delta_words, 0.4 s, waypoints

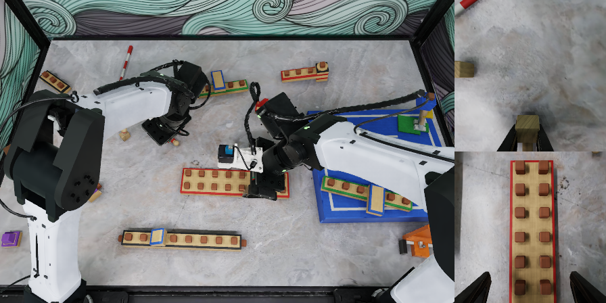R 44 661 270, -49 87 2, 5 1 100, 83. L -168 698 417, -33 91 27, 66 2 75, 21. Camera 717, 0 89 45, 100 0 0

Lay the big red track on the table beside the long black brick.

R left 21 down 38 away 1 tipaway 0 open 1 L right 0 tipaway 0 close 13
